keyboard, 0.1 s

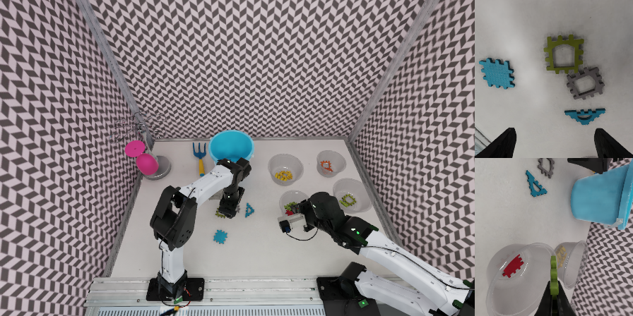R 201 729 344, -41 66 63, -27 -75 61, 4. L -29 804 380, 3 99 -10, 31 9 95, 79. Camera 892, -1 78 63, 100 1 0

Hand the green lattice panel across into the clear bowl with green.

R> d24 r4 w8 k3 e5 l1 x4 L> d1
